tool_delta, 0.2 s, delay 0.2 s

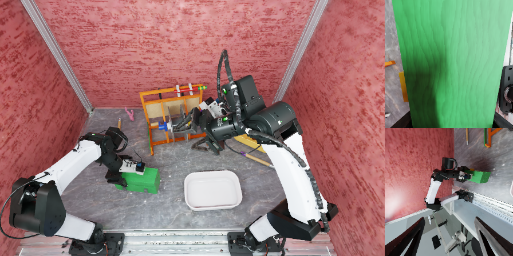R -14 426 312, -85 53 9, 53 85 -2, 87. L -272 766 358, 25 97 -7, -11 -5 -99, 70. Camera 883, 0 77 63, 100 0 0

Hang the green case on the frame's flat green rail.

R500500500500500500501 L498492469507497477487
